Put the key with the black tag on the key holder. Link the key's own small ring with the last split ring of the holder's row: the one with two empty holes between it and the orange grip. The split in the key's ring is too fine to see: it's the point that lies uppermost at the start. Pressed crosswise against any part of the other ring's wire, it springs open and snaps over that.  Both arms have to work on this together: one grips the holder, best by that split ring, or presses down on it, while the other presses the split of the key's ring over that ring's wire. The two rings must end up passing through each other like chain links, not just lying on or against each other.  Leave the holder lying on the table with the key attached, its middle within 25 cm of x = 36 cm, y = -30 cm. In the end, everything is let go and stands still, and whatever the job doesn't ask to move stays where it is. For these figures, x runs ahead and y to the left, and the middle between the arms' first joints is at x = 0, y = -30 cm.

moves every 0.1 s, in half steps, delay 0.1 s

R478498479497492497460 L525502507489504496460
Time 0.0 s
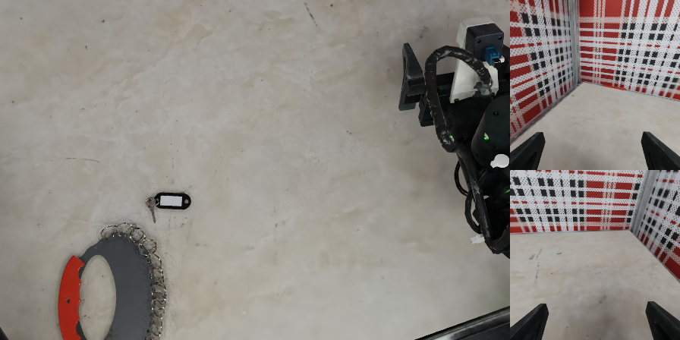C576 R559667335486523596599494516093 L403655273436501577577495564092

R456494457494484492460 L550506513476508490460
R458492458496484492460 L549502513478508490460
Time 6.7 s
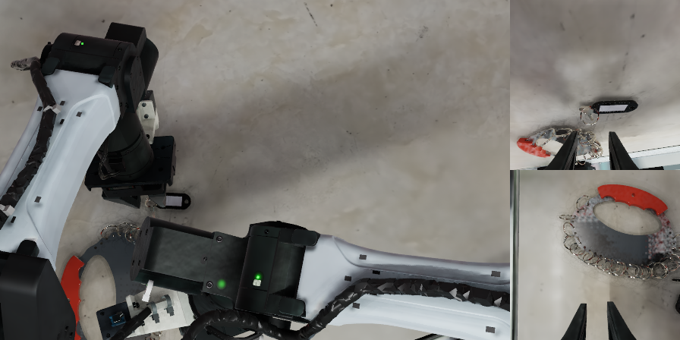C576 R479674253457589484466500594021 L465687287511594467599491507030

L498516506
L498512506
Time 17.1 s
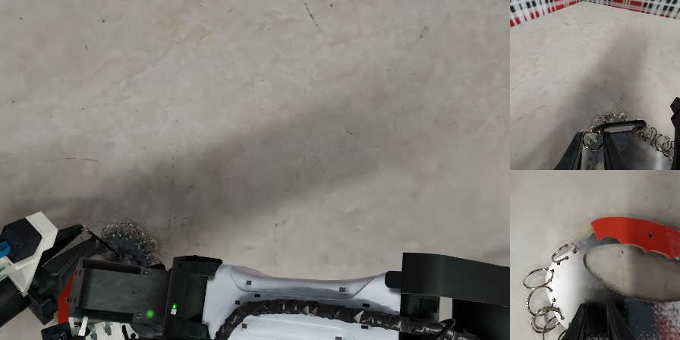C576 R460691248455588486469499595021 L451677276566540563571493430021

R512508496 L501514539511488506490
R512508496 L496516530513490507490
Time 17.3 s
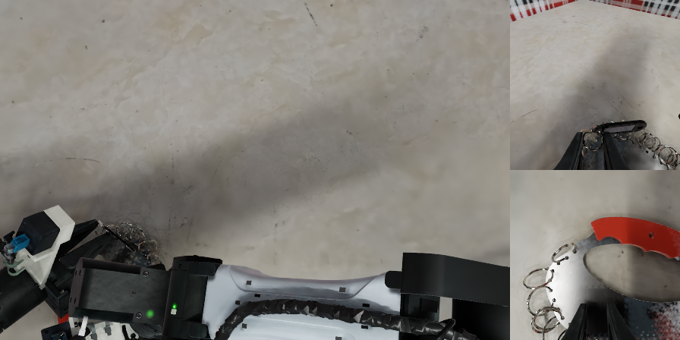C576 R460691248455588486469499595021 L453678278565540564572493431021

R512508496 L496522524511492506490
R512508496 L498520518509494505490
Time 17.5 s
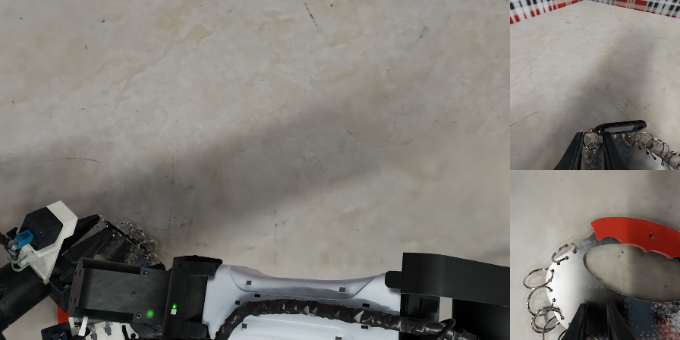C576 R460691248455588486469499595021 L453680279565540565573493432021

R512508496 L495512520511494506490
R512508496 L494512517510494508490
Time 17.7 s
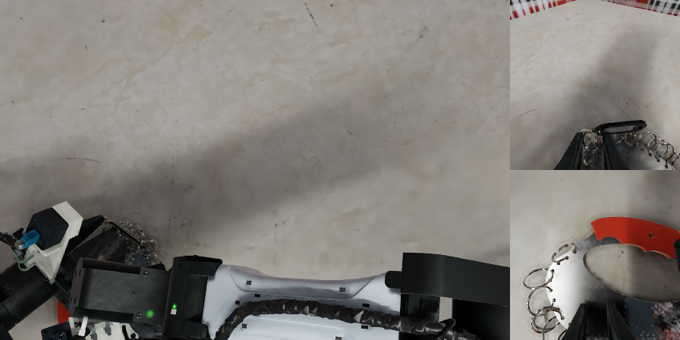C576 R460691248455588486469499595021 L454682280564539566573493432021

R512508496 L495514515510496508490
R512508496 L493516513508496507490
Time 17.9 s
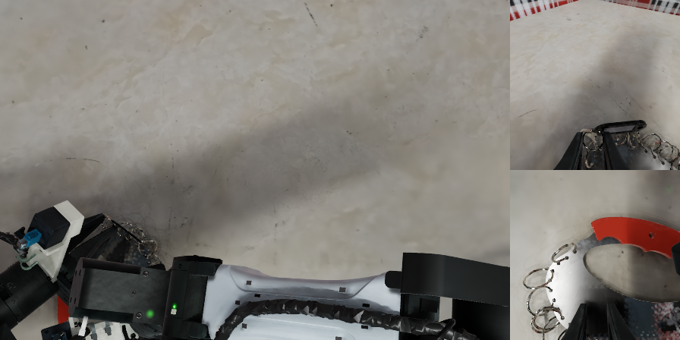C576 R460691248455588486469499595021 L454683280564539566574494433021

R512508496 L493514513509496505490
R514508496 L492512510506496506490
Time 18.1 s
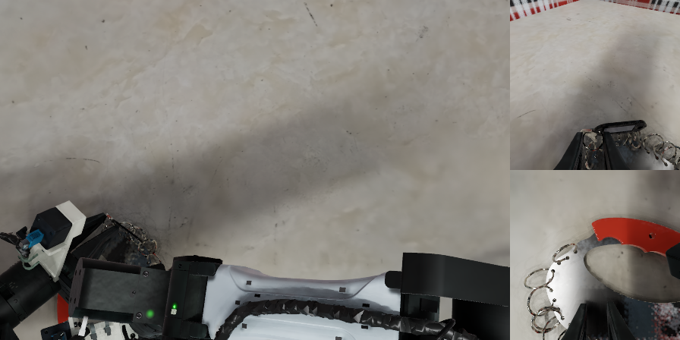C576 R459691248454588486469499595021 L454683280564538566573494432021

R514508496 L493512508504496506490
R514508496500500494500 L494510506504496506490
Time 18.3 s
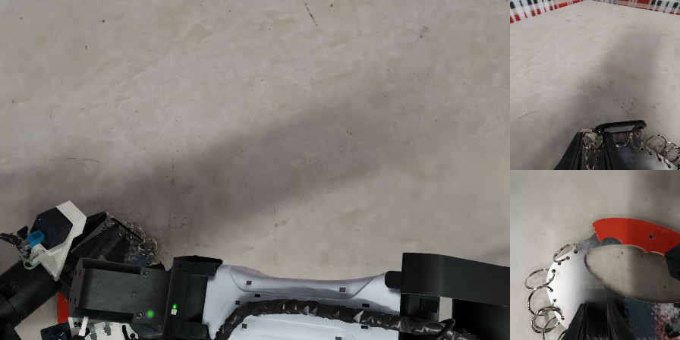C576 R459691248454588486469499595021 L454684281564538567573495432021

R514508496500500494500 L494508506504496506490
R514508496 L494508506504496506490
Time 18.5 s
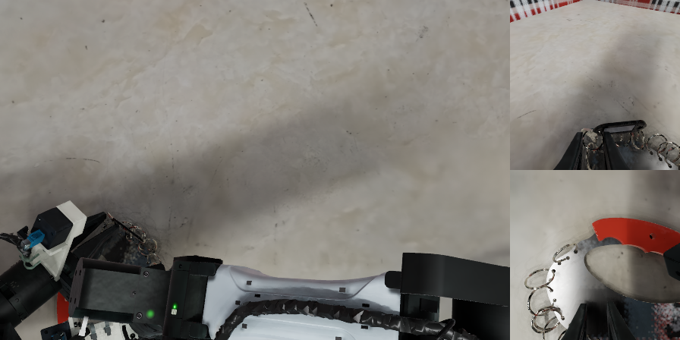C576 R459691248454588486469499595021 L454684281564538567574495432021

R514508496500500494500 L494506506504496506490
R514508496500500494500 L496504505504496506490
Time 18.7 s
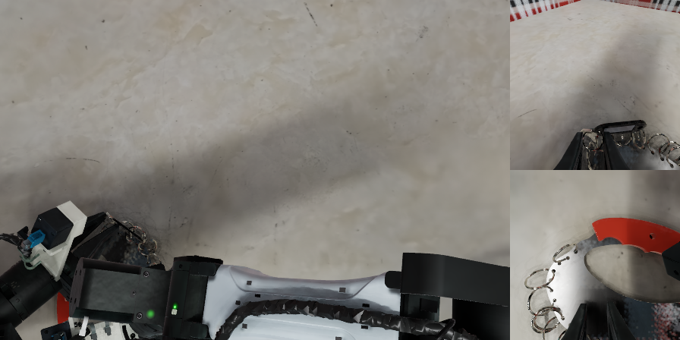C576 R459691248454588486469499595021 L453685281563539567574496433021

R514508496500500494500 L496500505
R514508496500500494500 L499498504
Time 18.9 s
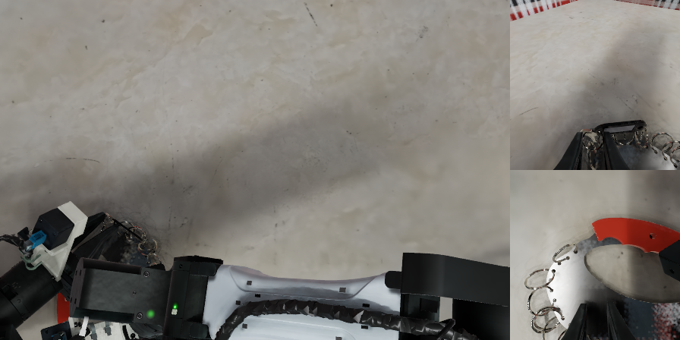C576 R459691248454588486469499595021 L453685281562539568575497434021

R514508496500500494500 L499498504
R514508496500500494500
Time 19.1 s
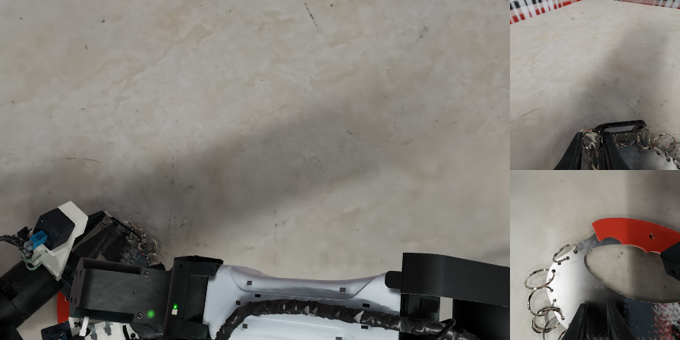C576 R459691248454588486469499595021 L453685281561539569575499434021

R514508496500500494500
R514508496500498494500
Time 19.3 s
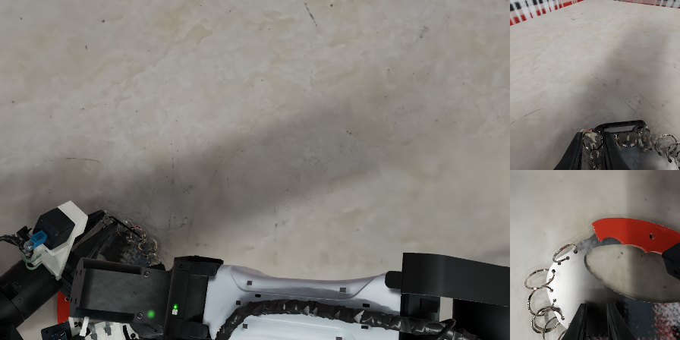C576 R459691248454588486469499595021 L453685281561539569575498434021

R514508496500498494500 L498500499
R514508496500498494500 L496502499
R514508496500498494500 L496502499
R514508496500500494500 L496504499
R514508496500500494500 L499504497
R514508496500498494500 L498504499
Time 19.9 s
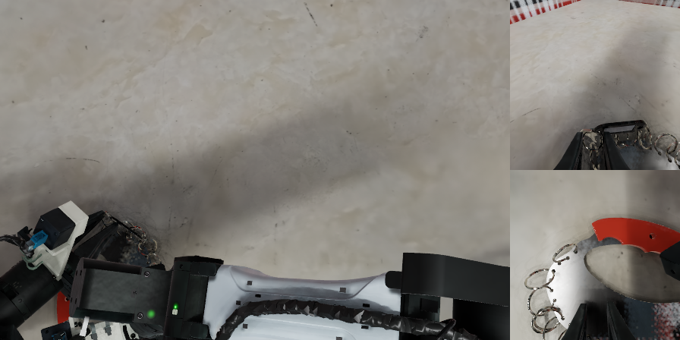C576 R459691248454588486469499595021 L453685281561539569575498434021

R514508496500498494500 L498506499
R514508496500498494500 L499508497
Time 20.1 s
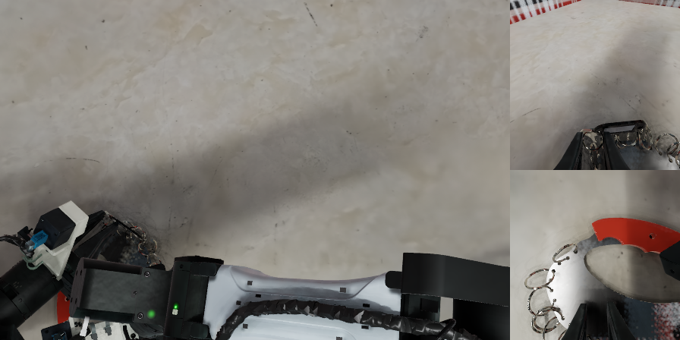C576 R459691248454588486469499595021 L453685282561539569575499434021

R514508496500498494500 L499508497
R514508496500498494500 L499506496
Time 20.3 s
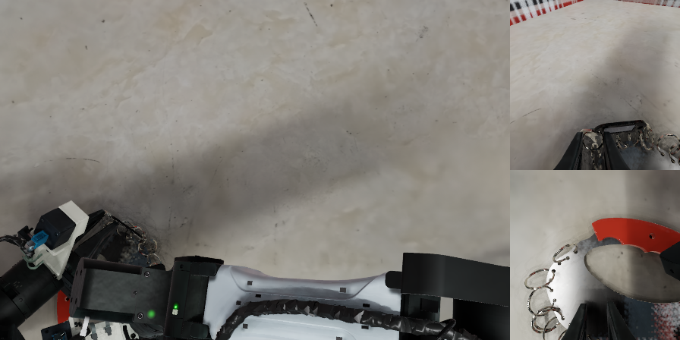C576 R459691248454588486469499595021 L453685282561538569575499434021

R514508496500498494500 L499506496
R514508496500500494500 L500506494
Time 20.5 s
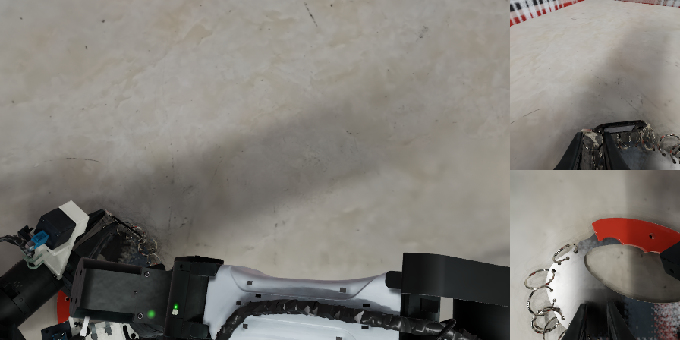C576 R459691248454588486469499595021 L453686282561538569575500434021

R514508496500500494500 L499506496
R514508496500498494500 L499506496
R514508496500498494500 L499506496
R514508496500498494500 L499506496
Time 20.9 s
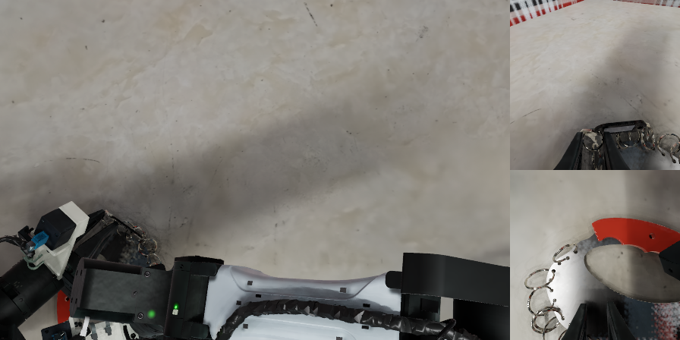C576 R459691248454588486469499595021 L453686282562538569575500434021

R514508496500498494500 L499504496
R514508496500498494500 L501504498
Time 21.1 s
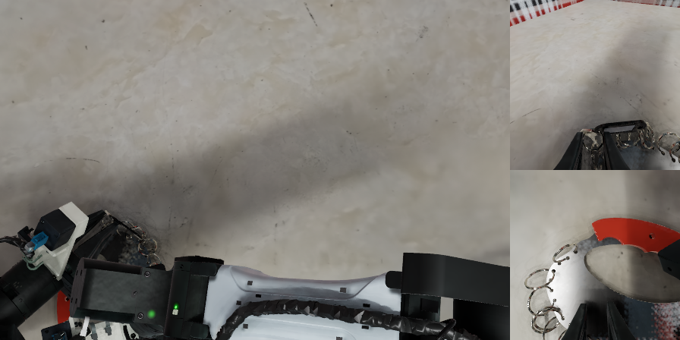C576 R459691248454588486469499595021 L453686282562538569575500434021

R514508496500498494500 L501504498
R514508496500498494500 L501504498
R514508496500498494500 L501504498
R514508496498500493500 L501504498
R514508496498500493500 L501504498
R514508496500498494500
R514508496500498494500
R514508496500498494500 L499508497
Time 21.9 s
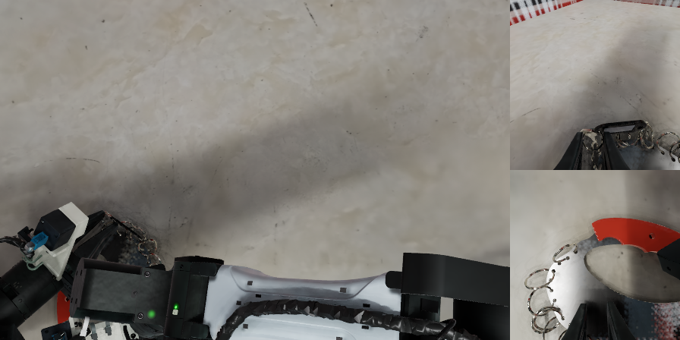C576 R459691248454588486469499595021 L453686282562538569575499434021

R514508496500498494500 L499514497
R514508496500498494500 L499520496
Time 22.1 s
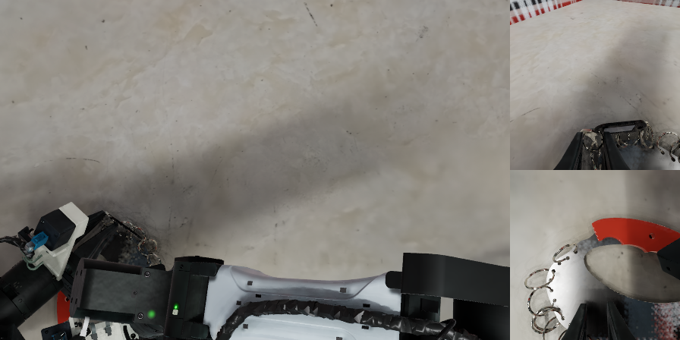C576 R459691248454588486469499595021 L453686281562538569575498433021

R513508498500500494500 L497520497
R513508498500500494500 L497526497
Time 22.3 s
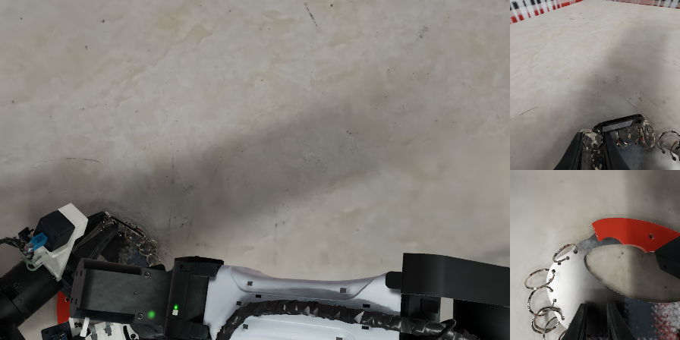C576 R460691248454588486469499595021 L453687281563536568574499433021

R513508498500500494500 L498532495
R513508498500498494500 L496536494494496504490
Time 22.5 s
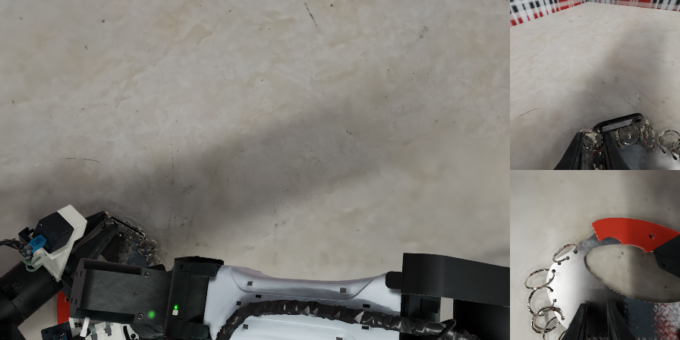C576 R460691248454588486469499595021 L453687281564534568573499432021

R513508498500498494500 L494542494490494503490
R513508498500500494500 L492540493490494505490
